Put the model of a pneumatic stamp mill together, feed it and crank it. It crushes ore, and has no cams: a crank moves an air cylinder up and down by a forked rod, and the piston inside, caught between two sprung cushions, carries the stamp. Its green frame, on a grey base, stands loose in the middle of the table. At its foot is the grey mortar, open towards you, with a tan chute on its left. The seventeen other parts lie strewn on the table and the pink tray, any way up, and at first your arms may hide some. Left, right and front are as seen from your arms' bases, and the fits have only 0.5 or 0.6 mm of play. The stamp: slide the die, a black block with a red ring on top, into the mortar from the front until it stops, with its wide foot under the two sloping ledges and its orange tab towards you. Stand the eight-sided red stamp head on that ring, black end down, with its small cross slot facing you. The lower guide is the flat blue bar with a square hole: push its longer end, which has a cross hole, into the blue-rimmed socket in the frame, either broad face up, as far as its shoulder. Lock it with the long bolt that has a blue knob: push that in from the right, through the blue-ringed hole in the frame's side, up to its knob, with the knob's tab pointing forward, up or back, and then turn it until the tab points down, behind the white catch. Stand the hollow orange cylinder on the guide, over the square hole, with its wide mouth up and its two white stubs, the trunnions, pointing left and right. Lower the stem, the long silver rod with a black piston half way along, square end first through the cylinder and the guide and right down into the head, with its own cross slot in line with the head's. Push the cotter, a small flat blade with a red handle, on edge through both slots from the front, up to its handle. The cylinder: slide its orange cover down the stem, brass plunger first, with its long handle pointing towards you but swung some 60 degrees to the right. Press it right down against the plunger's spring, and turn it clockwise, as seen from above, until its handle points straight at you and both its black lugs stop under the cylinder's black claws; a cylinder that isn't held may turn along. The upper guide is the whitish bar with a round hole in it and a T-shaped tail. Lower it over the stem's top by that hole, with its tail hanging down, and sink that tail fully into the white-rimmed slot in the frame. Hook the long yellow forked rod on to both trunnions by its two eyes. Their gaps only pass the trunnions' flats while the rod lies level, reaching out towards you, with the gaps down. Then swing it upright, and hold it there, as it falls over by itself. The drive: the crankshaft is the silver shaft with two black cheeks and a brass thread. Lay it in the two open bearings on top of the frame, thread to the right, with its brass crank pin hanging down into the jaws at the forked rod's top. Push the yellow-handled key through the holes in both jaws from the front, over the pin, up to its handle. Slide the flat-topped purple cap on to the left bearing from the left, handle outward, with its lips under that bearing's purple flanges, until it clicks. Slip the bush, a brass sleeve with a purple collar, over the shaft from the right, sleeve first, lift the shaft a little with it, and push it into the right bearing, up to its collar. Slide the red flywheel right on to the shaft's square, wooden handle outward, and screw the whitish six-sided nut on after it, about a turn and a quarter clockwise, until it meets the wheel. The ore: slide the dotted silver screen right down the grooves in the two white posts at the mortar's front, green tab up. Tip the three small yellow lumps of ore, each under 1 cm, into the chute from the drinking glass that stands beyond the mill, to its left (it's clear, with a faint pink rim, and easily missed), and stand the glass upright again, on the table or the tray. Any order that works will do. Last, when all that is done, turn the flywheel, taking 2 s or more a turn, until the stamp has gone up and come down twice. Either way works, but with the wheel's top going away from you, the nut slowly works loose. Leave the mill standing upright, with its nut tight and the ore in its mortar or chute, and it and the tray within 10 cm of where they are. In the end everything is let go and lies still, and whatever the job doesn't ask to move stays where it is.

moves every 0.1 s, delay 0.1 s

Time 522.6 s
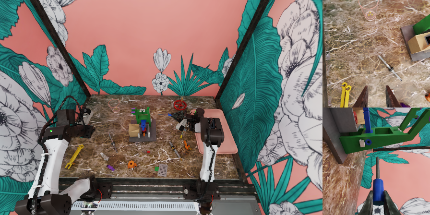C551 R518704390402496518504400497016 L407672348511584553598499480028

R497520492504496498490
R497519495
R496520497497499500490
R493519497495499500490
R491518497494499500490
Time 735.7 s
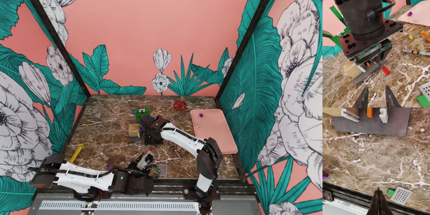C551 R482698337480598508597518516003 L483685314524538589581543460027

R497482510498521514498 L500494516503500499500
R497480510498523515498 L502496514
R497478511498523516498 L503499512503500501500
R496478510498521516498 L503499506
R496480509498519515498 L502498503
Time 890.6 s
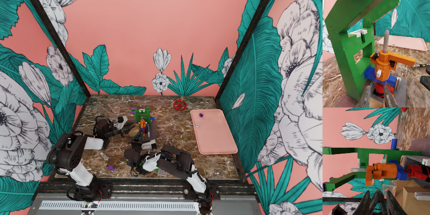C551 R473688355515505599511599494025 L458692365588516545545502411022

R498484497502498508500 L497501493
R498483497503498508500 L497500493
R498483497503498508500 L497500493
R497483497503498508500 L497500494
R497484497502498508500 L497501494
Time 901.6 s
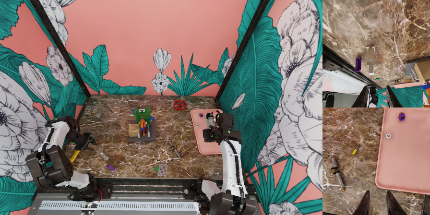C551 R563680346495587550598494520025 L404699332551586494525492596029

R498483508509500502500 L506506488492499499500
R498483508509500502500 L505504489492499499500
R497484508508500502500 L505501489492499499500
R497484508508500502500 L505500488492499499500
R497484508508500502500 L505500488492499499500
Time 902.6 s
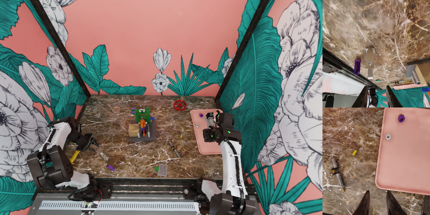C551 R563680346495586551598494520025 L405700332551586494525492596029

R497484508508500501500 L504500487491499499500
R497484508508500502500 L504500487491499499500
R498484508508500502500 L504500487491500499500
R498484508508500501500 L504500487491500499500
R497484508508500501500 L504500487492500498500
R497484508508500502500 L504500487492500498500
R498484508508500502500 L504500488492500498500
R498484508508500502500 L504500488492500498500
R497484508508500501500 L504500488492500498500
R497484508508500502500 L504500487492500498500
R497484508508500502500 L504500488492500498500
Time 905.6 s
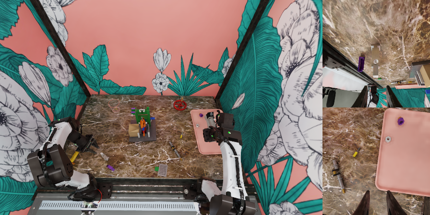C551 R562679346495585552598494520025 L406701329552585488525498597029

R498489506506500501500
R498489506506500501500
R498488506506500501500
R498489506506500501500 L502503499
R498489506506500501500 L504506498
R498489506506500501500 L507510498500501500500
R498489506506500501500 L508512500
R498489506506500501500 L508513503504501501500
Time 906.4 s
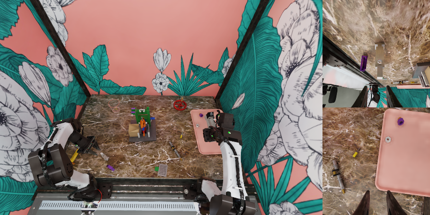C551 R562679347495585553598494520025 L408703327553583484526502597029

R499490505505500501500 L506513505505500501500
R499492504503500501500 L504510506506499501500
R499495503 L503507508506499501500
R500496502 L503506508506499500500
R500496502 L504507508506499500500
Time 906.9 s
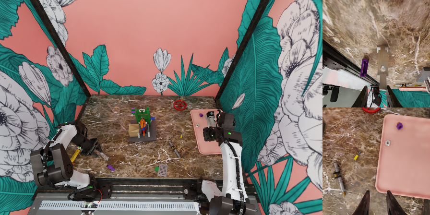C551 R562677347494583556598494520025 L410707326552583482527504596029

R500496502 L504506507506499500500
R500496502 L504505507506499500500
R500496502 L504504508506499500500
R500496502 L503502508506499499500
R500496502 L502500508506499499500
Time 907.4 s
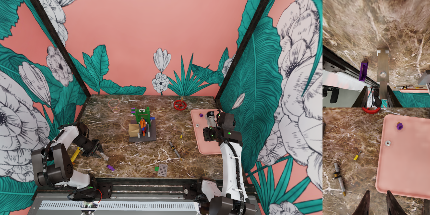C551 R562677347494583556598494520025 L411710325551584482527504596029

R500497502 L502499508506499499500
R500497502 L502499508506499499500
R500497502 L502499507506499499500
R500497502 L502498507506499499500
R500497502 L502498507505499499500
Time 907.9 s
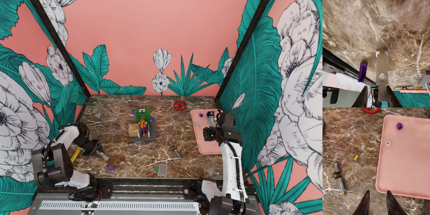C551 R562677348494583556598494520025 L411710326551584483527503596029

R500497502 L502498507505499499500
R500498501 L502498507505499499500
R500498501 L502498507505499499500
L502498507505499499500
R500498501 L502498507506499499500
L501498506505499499500
L501499505504499499500
R500498501 L501500503
R500498501 L500500503
L500500502
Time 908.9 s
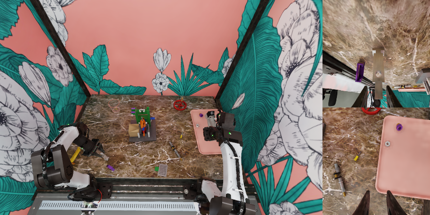C551 R562676348494582556598494520025 L412710327552584486527500596029

L500500502
L500500502
L500500502
L500500502
L500500503
L500500502
hold
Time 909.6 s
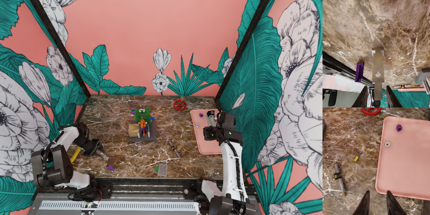C551 R562676348494582557598494520025 L412710327552584486526499596029

hold
L500499501501500500471
L499499501500500500471
L500499501500500500488
L499499501500500500492
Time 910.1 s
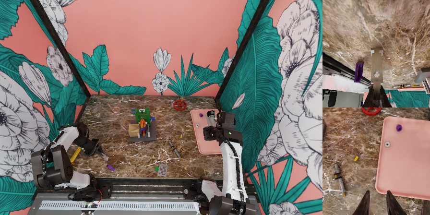C551 R562676348494582557598494520025 L412710327552584487526499596010

L500499501500500500491
L499499501500500500491
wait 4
L500493500
L500487500
L500478500
L500471500
L500474498
L501480495
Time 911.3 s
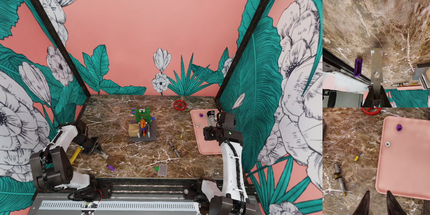C551 R562676348494582556598494520025 L411705329552585489526497596010

L502487494
L502491495
L501493497
L500493498
L500494499
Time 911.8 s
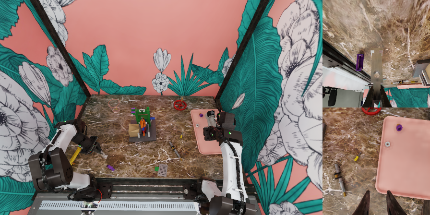C551 R562676348494582556598494520025 L412703328552584487526498596010

L500494499
L500494499
L500494499
L500494499
L500495499
L500496499
L501498499
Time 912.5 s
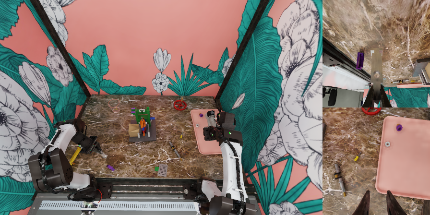C551 R562676348494582556598494520025 L412701328552584487526498596010

hold
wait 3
R495503502502497501500 L498500500501503503491
R489506504503495502500 L497501500502507505491
R478506507506489505500 L499499502506513508491
R469507508508484507500 L501497504508517509491
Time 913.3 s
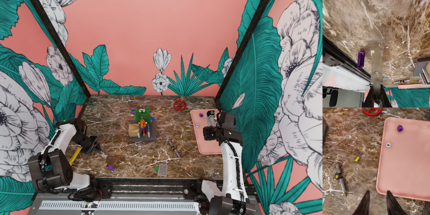C551 R561676348492582557598495521025 L412701327551585486529498596010

R461507509510480509500 L503494506511520511491
R457506510511477509500 L503493509513522512491
R455510511510476510500 L503492510514523512491
R454514513509475511500 L502492511514523513491
R454514512509475512500 L502491513515522513491
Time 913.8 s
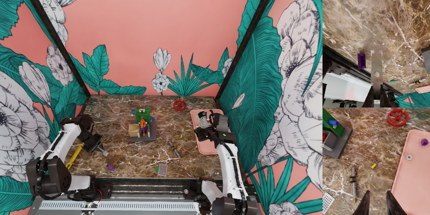C551 R547678350469575559590503543025 L417696329537592486554491584010

R453513512510475512500 L502491514515522513491
R453508510511475512500 L501490519516521514491
R453505509513475512500 L501490524517520514491
R454504508513475512500 L500492530517519516491
R454505506512476513500 L500493536518517516491
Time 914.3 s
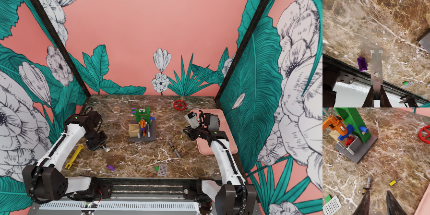C551 R531682353443564552574511567025 L422691331522597491576489564010

R454504506512476513500 L501492542520515517491
R455504506512476513500 L502491547521514518491
R455503505513475513500 L504488551523513518491
R456503504513475513500 L505485554524512518491
R456495507515476513500 L508480556527511517491
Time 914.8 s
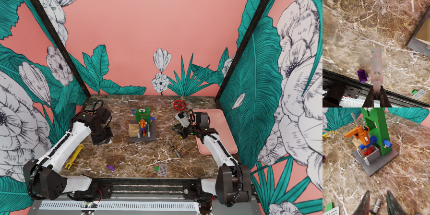C551 R516685356422549539551513585025 L427686339505600505589493545010

R457487510518476513500 L510476557528510517491
R469483508516483510500 L507481547523507513491
R469482507517482511500 L509478547524505512491
R465487505516480512500 L512474548525505512491
R470494502512483510500 L512476543523505510491
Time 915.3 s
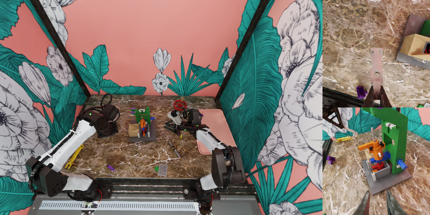C551 R504684359410534525529506595025 L432680349493596526595499532010

R471498501510483509500 L516471545525505509491
R473496499511483509500 L518468545527504510491
R476495500510485508500 L518469542525503509491
R477498498509486507500 L522464541527503507491
R480499497508487507500 L522460540529502507491
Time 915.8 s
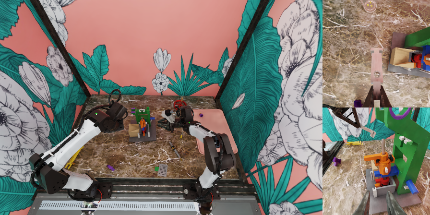C551 R494685361403524511511500599025 L439672355488589543598503522010

R482498498507488506500 L522460537528502506491
R484500497506490506500 L525456536529501505491
R486500496505491505500 L526452534530499504491
R488500495505492504500 L526452532530499503491
R489500496504493504500 L527449529531498502491
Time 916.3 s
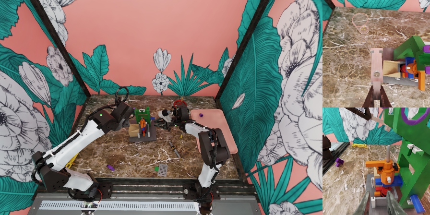C551 R490685361402518502501495600025 L447663359487579560599505515010

R491500496503494503500 L527447526531497501491
R493501496502495503500 L524452524528497500491
R496502496501496502500 L529459521529497501491
R498503496500497501500 L533466519530497502491
R498504495 L538479518532499500491
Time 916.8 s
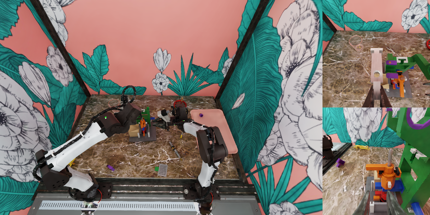C551 R488685361401515498497492600025 L459651361489561578599505510010

R499505495498499499500 L539493517532499498491
R500505495 L531506517530499497491
R500505495 L525503516529499493491
R500504494 L519503514528498491491
R500504494 L514501511526497489491
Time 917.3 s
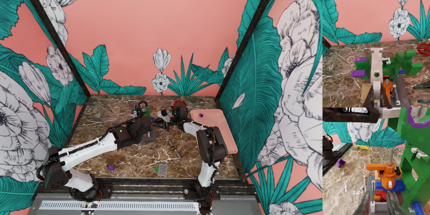C551 R488685361401515498497493600025 L472663362493544590599512502010

R500504495 L509490509523496489491
R501505494 L506489508519495489491
R501505494498500499500 L505492508516495490491
R501505494 L503497506513495492491
R501506493 L501503505510495494491
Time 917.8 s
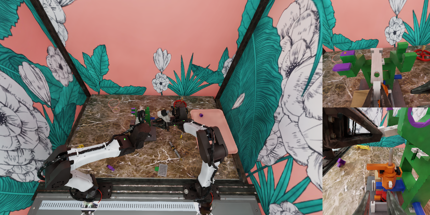C551 R488685361401516498497492600025 L474669363496532595600509501010

R501507493 L501501504509495493491
R501507493 L500499504509495493491
R501507493 L499498504509495493491
R501507493 L499492504509495492491
R501507493 L499485504509495491491
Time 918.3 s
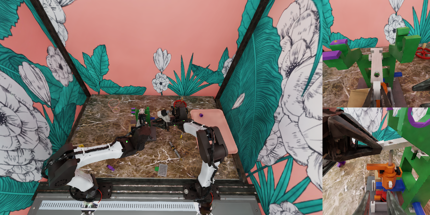C551 R488686361401516498497493600025 L475674363497531595600510500010

R501506494 L499480504509495490491
R500502496 L499478504509495490491
R500499498 L498478504509495490491
R499498499 L498478504509495490491
R499498499 L498479504509495490491
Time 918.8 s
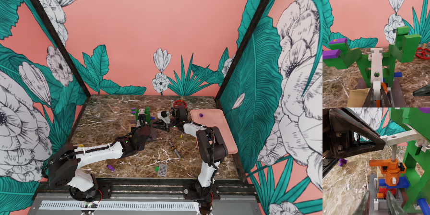C551 R488688360401516497496495600025 L475674363497530595600509500010

R499498498 L499479504509495490491
R499498499 L498479504509495490491
R499498499 L498479504509495490491
R499498499 L499479504509495490491
R499498499 L498478504509495490491
R499498499 L498479504509495490491
R500498499 L498479504509495490491
R500498499 L498479504509495490491
R500498499 L499479504509495490491
R500498499 L498479504509495490491
R500498499 L499479504509495490491
L499481504508496491491
L499481503508496491491
L499482503508496491491
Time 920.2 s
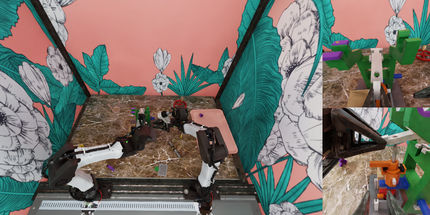C551 R488687359401516497496495600025 L475674363496529596600508501010

L499482503508496491491
L499482503508496491491
L499482503507496492491
L499483503507496492491
L499483503507496492491
L499483503507496492491
L499483503507496492491
L499483503507496492491
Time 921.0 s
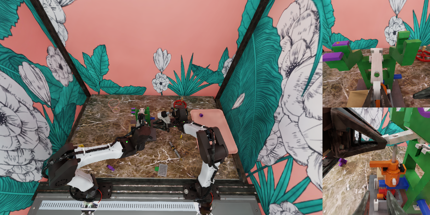C551 R488687359401516497496494600025 L475673363496529596600508502010

L500483503507497492491
L501485503506498493491
L502489502505499494491
L502491501503499495491
L502493501503500496491
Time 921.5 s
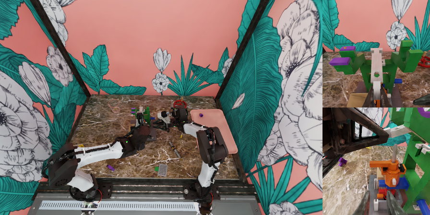C551 R488687359401516497496494600025 L474671364494525597600504505010

L502494501502500496491
L503494501502500496491
L503494501502500497491
L503494501502500497491
L503494501502501497491
L503494501502501497491
L503494501502501497491
L503494501502501497491
L503494501502501497491
L503494501502501497491
L503494501502501497491
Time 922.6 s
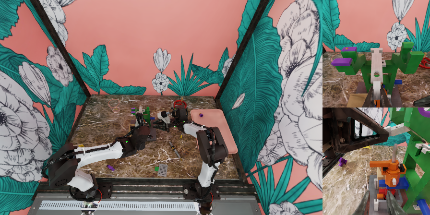C551 R488687359401516497496494600025 L474670364494524597600503506010

L503495501502501498491
L502497500
L502498500
hold
hold
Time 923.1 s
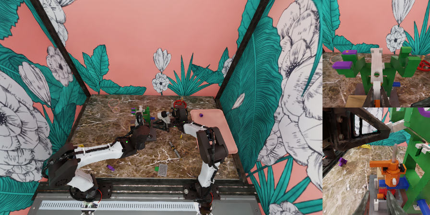C551 R488687359401516497496494600025 L474669364494523597600500506010

hold
hold
L501503499
L502505499
L502509499
L502512498
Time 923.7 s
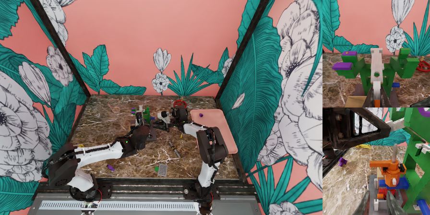C551 R488687359401516497496494600025 L475668364495522597600500506010

L501516498
L500520498
L500521499
L500521500499500503491
L501518500499500503491
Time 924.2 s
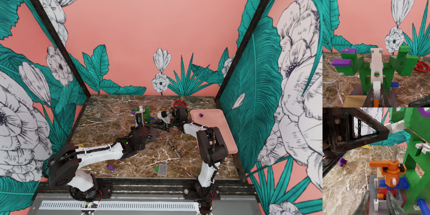C551 R488687359401516497496494600025 L475669364496521598600498505010

L500516500499500503491
L500513500498500503491
L499513499498500503491
L499513499498500503491
L499513499498500503491
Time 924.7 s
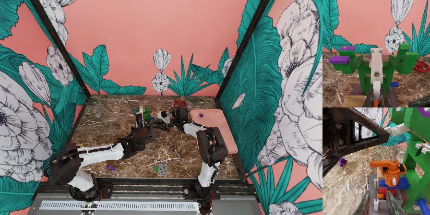C551 R488687359401516497496494600025 L475670364496520598600498505010

L499513499498500503491
L499513499498500503491
L499513499498500503491
L500512499498500503491
L500509500
L500505500
L500502500
